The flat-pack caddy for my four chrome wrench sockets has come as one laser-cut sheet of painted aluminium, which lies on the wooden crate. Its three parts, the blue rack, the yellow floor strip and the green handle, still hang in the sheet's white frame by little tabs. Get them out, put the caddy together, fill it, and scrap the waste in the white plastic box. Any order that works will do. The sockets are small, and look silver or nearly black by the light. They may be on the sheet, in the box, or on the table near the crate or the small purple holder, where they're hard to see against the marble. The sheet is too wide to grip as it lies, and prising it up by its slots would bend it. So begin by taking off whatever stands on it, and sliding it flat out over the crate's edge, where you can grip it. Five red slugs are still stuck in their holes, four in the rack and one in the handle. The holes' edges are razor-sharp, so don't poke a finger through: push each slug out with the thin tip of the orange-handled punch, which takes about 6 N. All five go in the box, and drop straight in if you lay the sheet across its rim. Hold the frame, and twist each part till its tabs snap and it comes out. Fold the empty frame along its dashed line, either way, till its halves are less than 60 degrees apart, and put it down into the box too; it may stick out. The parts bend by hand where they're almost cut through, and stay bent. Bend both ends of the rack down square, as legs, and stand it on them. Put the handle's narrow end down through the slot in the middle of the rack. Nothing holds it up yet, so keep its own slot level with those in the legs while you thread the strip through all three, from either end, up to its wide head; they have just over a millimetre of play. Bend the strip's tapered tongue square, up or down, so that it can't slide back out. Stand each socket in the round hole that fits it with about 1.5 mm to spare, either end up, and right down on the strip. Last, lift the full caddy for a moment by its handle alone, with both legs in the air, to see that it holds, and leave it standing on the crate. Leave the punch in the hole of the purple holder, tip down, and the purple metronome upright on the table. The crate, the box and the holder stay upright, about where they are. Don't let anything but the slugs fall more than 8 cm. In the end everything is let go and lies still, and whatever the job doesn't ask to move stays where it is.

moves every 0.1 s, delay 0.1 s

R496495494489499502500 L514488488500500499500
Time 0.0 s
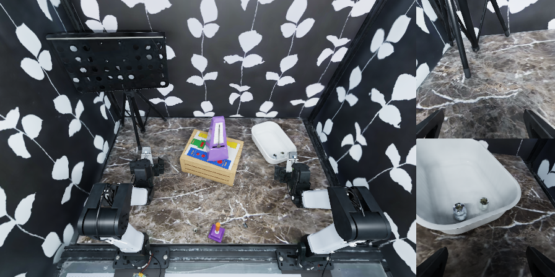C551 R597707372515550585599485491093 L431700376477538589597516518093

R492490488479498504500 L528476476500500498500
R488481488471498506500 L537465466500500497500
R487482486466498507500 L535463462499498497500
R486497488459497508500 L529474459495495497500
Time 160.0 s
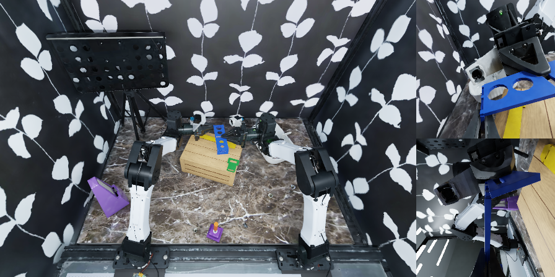C551 R516664381400501490501600495004 L511669399599499510510525404004

L501500493461499497497
L501500494474499498497
L501500495481499499497
L500500497492499500514
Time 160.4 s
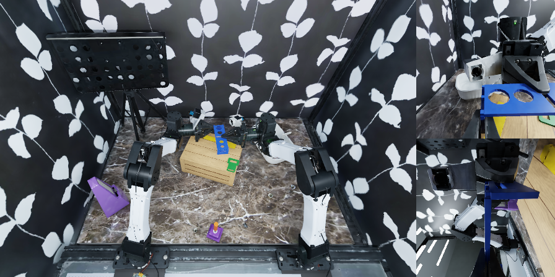C551 R516664381400501490501600495004 L511669398599499510510496401004

L500500498499499501513
L487500496500499501510
R500501499496500500496 L474497494
R500503499494500499496 L468498481503500500510
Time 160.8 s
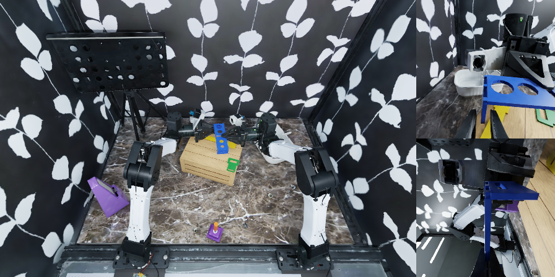C551 R516663381400500490500600503004 L510672398599501512512489401015

R500503499493500499496 L468495469505501499510
R500504500493500499496 L474490457508503499514
R500504500493500499496 L479483454512504498510
R500504500495500499496 L486479467513504498505
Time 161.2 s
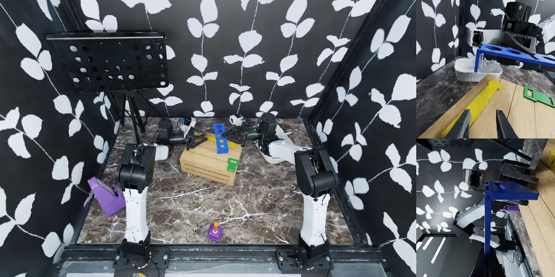C551 R516662381400500490500600501004 L501678393599503515515482403029

R500504500497500499496 L492478480513503498500
R500504500 L497478490511503498500
R500503500 L499481491509502499500
L499482491508502499500
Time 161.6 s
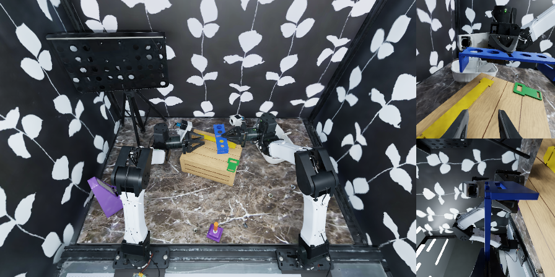C551 R516663381400500490501600497004 L497677387599501514514487402034

L499483491507502499500
L499484493506502499500
L499489496504501499500
L499496498
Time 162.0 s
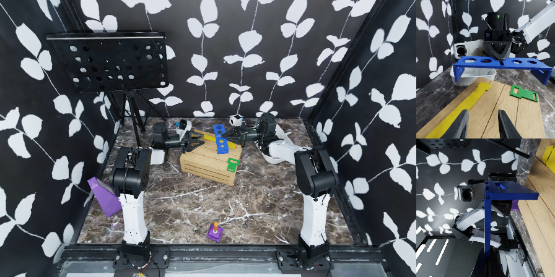C551 R516663381400501490501600496004 L497674385599500512512492401034

hold
L499502500
hold
hold
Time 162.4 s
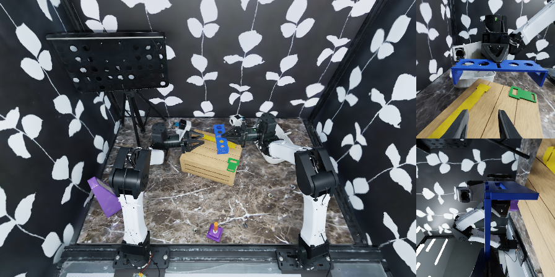C551 R516663381400501490501600497004 L497672384599499512511493401034

L481490498499499501500
L462478495499498502500
L459471486493492509500
L468470478488487515500
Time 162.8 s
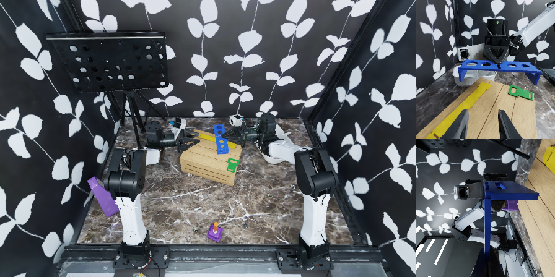C551 R516663381400501490501600497004 L492670384599500513513492401034

R496502499498511499496 L485478471482485519500
R493504498497521498496 L491488470476481523500
R491500499498530497496 L490495468472477526500
R488484501504534498496 L489497467471476527500
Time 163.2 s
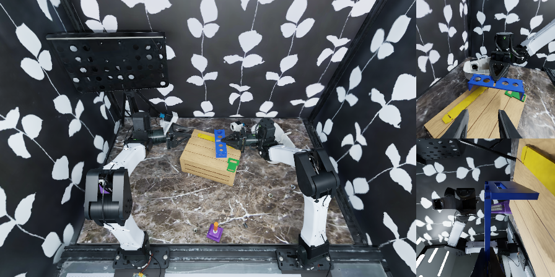C551 R515671379400504500504599488004 L482655378594515530532488406034

R489475505507537498496 L489498467471476527500
R492478509507540498496 L488501470471477526500
R495482512505541498496 L486502471471476526500
R497483514504542498496 L484500470471475525500
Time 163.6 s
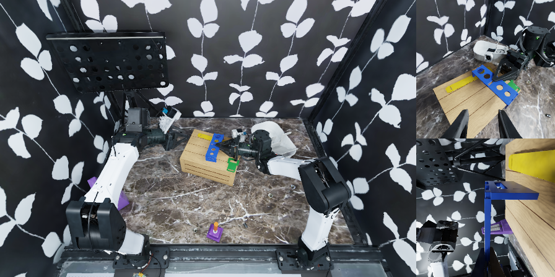C551 R510671376404510526507599486004 L481648370581540543553482417034

R500481514504543499496 L482497468472475525500
R502480514503544500496 L481495466473474525500
R505482512502544500496 L479495465473474526500
R507484512501545500496 L478497466472473526500
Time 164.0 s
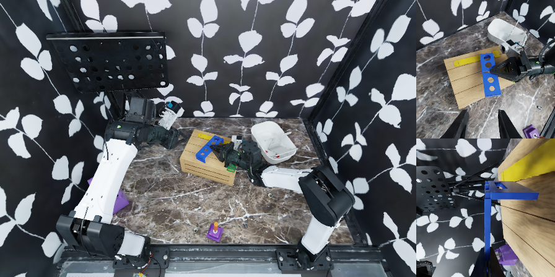C551 R504674375422518560510598484004 L478640361556567548576481437034

R510485511501545500496 L480509476476480521500
R510482511501545501496 L482519484481486515500
R509480513502546502496 L486523488486492510500
R509486512501546501496 L492516494491495507500
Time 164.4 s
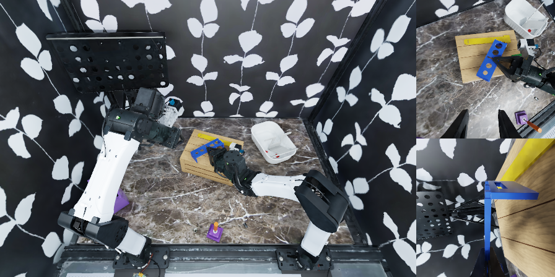C551 R500674374449521584510598481004 L475636354537582544587485453034

R510496508499546500496 L496512498494498504500
R512501505498545499496 L498510499495499503500
R514511503499538499496 L500508500496500502500
R516521502499531499496 L501505500497500502500
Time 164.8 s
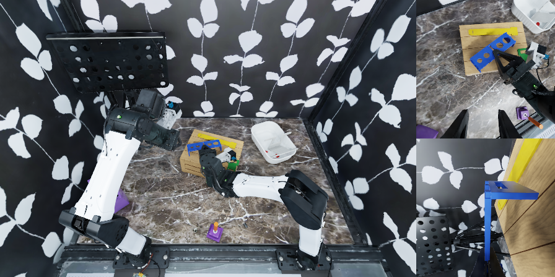C551 R497673376483522596504597478004 L473639353533585541589486457034

R518525501500522499496
R515520501501515500496 L501498500
R510505500502509502496 L501495500
R508503501502507501496 L501496500
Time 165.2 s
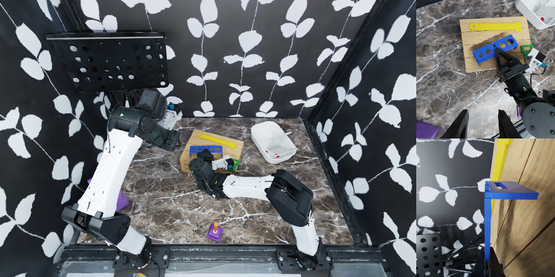C551 R499680376501523597502597477004 L473641353531587539590487458034

R507502501501505500496 L501497500
R506502501501505500496
R506502501501505500496
R506502501501505500496
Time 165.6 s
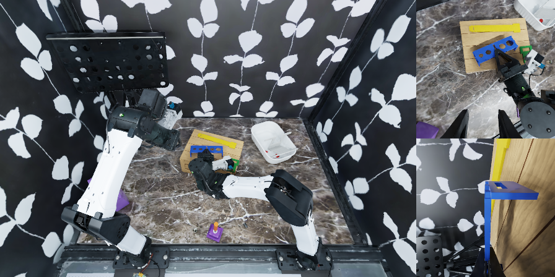C551 R500680376502523597501597477004 L473640353531587539590487458034

R505502501501504499496
R503501500
hold
hold
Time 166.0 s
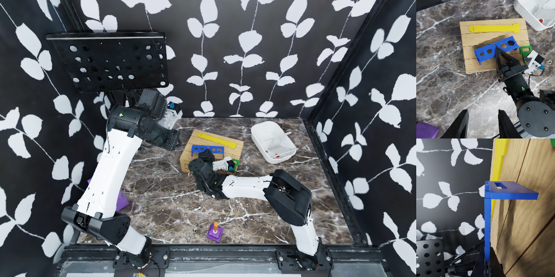C551 R501681376506522597499598478004 L473640353531586539590487458034

hold
R499501500499499499525
R499501500499499499525
R498500500499499500518
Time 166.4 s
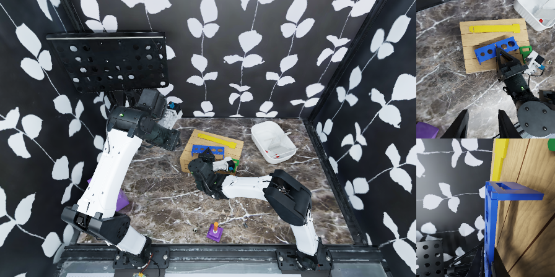C551 R502681376507522597500598478019 L473640353531586539590487458034

R498498500
R498497500
R498497500
R498497500
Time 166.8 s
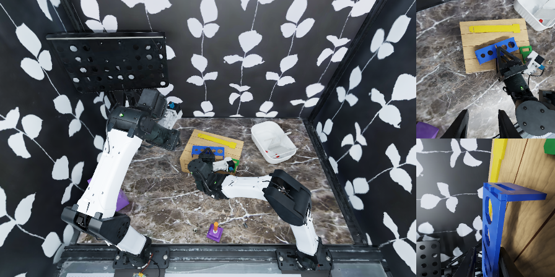C551 R502682376507522597501597477028 L473640353531586539590487458034

R498497500
R497497494
R497496487
R497496476
R499494468
R504493465
R508489466501503501500
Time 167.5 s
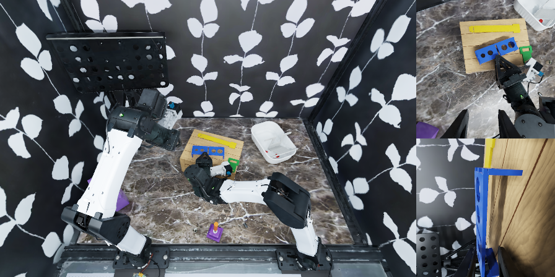C551 R498683371504523597501597477028 L473640353531586539590487458034

R511488478502504501500
R513490488502504501500
R514476494501504500500
R512460494501503500500
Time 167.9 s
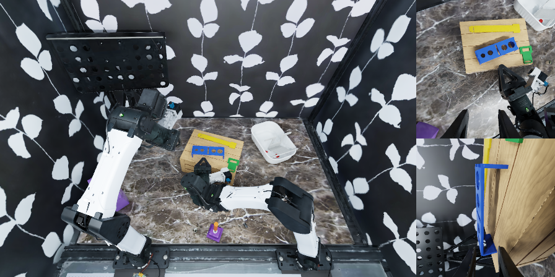C551 R497682363503523597501597477028 L473640353531586539590487458034

R517457495497499492500
R521460496492494485500
R525480495487490476506
R525498495483486470506
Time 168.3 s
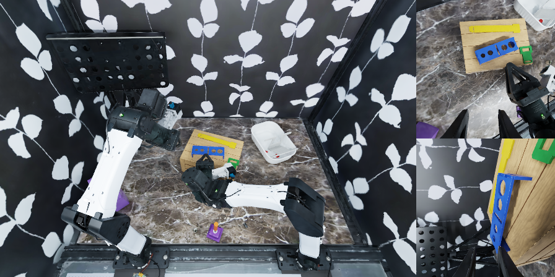C551 R500673362503525597505597475028 L473640353531586539590487458034

R527509497481485467508
R526512497480484466505
R526509495480483467506
R525506494480482468500
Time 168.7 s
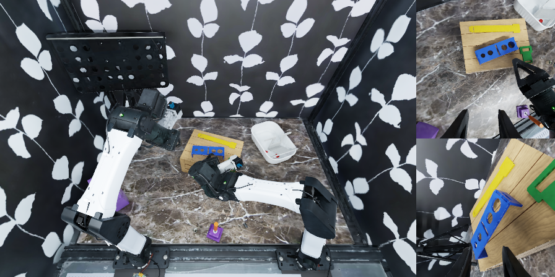C551 R507674361501543590539583460039 L473640353531586539590487458034

R526504494480482468506
R526504493480482468505
R527505493480482468507
R528507492480482468505
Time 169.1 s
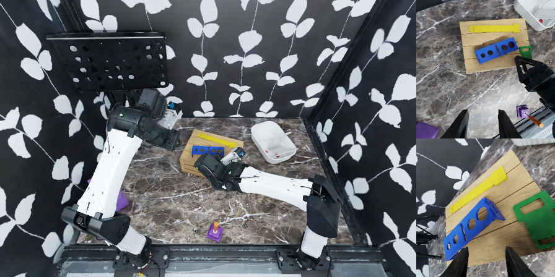C551 R513677361503559581567558455047 L473640353531586539590487458034

R529508492480482467506
R529510492480482467500
R529513492479482466506
R529518492478482465500
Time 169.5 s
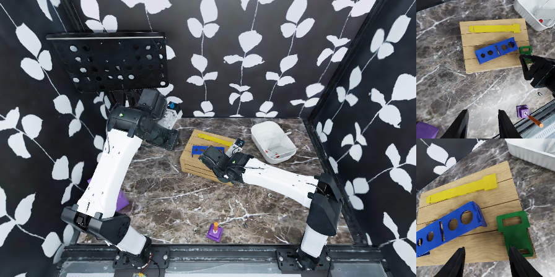C551 R520677360509571570587529459054 L473640353531586539590487458034

R523516493483487473500
R517512493489492482500
R511506494494495490500
R508503496497497494500
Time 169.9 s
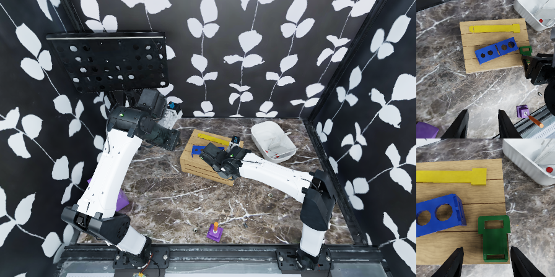C551 R525680359518577561595503468057 L473640353531586539590487458034

R506502498498499496500
R505502498498499497500
R505502499
R503501500
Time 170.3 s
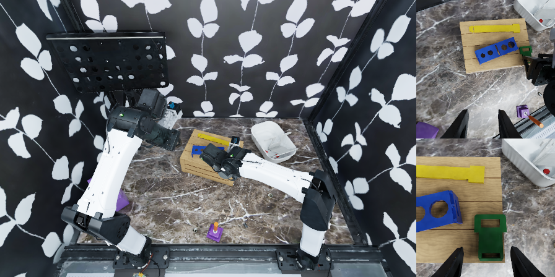C551 R526681358520577560595499470057 L473640353531586539590487458034

R502501500
hold
hold
hold
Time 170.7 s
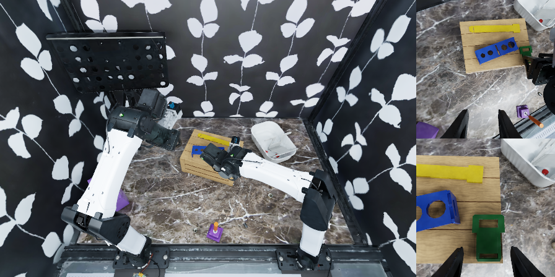C551 R527681358520578560595498470057 L473640353531586539590487458034

R502509501
R504517502
R503521501
R500517501
R495512501502499503500
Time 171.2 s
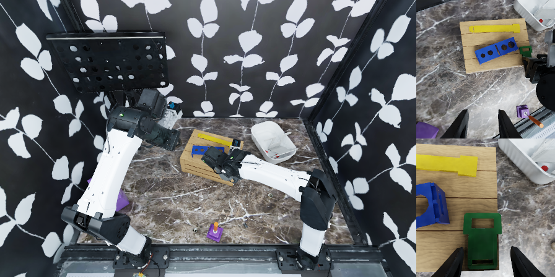C551 R529686358522578558595495470057 L473640353531586539590487458034

R495512500502499503500
R496509499502499502500
R497509498
R498509497
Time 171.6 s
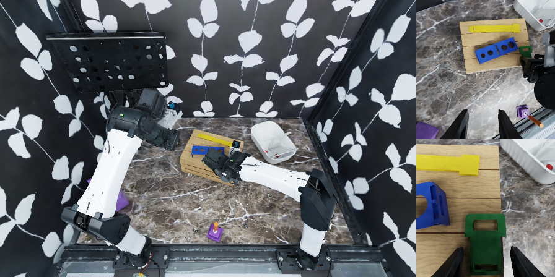C551 R528688359521577560595499469057 L473640353531586539590487458034

R499509497
R500508496
R500508496
R500508496
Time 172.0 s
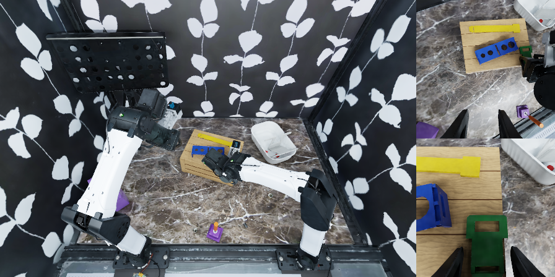C551 R528688359520576561595500469057 L473640353531586539590487458034

R501508496497499499483
R501508496497499499483
R501508496497499499474
R503508495497499498483
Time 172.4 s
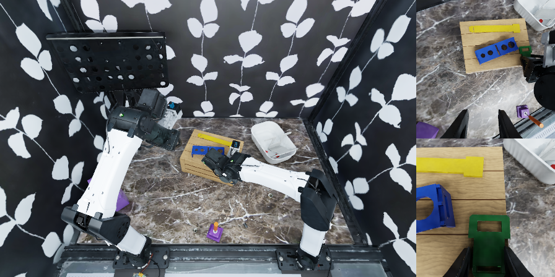C551 R527688360518576562595502470039 L473640353531586539590487458034

R504507494497500497488
R504507494497500497489
R504507495497500497489
R505507495497500497490
R505507495497500497490
R506503496497500497490
R506499497497500497490
R506493498497500497490
R505488498497500497490
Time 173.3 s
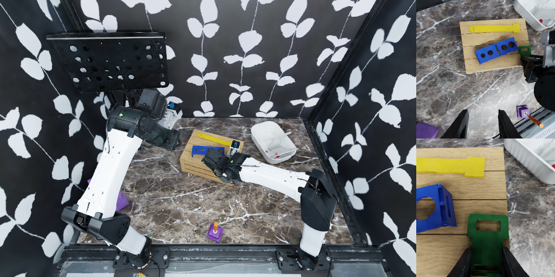C551 R527688360518576562595502470036 L473640353531586539590487458034

R504479498497499498490
R501471501
R499456504
R498445506503500502490
